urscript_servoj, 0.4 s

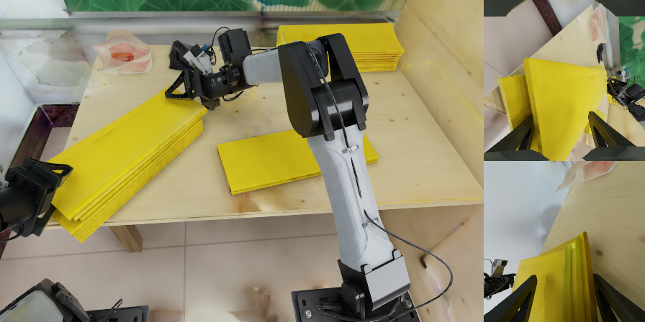R joints 18 142 105 -12 -55 16, 501 80 68, 10 90 -42, 47 -42 -78, 79. L joints 40 58 21 -19 41 -26, 243 290 88, 75 -23 -62, 46 -50 74, 78. Camera -81 1 569, 60 -9 -80, -10 -99 5
servoj([0.3198, 2.4702, 1.8347, -0.2042, -0.9654, 0.2832]) # right
rq_move(37) # right
servoj([0.7031, 1.0126, 0.3703, -0.3335, 0.7201, -0.4510]) # left
rq_move(39) # left

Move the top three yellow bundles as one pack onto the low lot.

servoj([0.3194, 2.4779, 1.8378, -0.2063, -0.9697, 0.2760]) # right
rq_move(52) # right
servoj([0.7150, 1.0063, 0.3702, -0.3422, 0.7681, -0.4429]) # left
rq_move(38) # left
